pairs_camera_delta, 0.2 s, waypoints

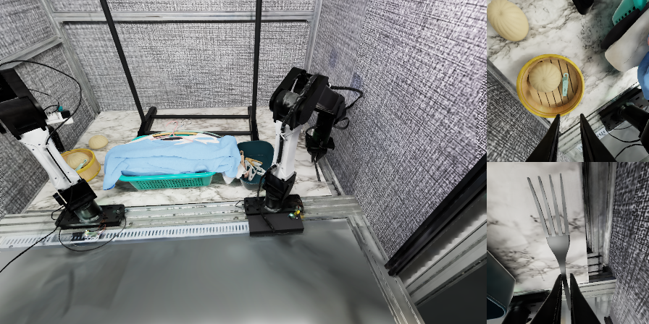R 280 -12 910, -1 75 66, 99 10 -9, 10. L -663 -51 827, 24 62 74, 86 22 -46, 26. Camera 669, 0 -75 -66

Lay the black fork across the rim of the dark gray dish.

R: position x=+0 y=-28 z=+2 rotation rx=-0.4 ry=+0.9 rz=+0.3 grip=-10 | L: position x=+1 y=+0 z=-1 rotation rx=-0.1 ry=+0.1 rz=+0.1 grip=+1
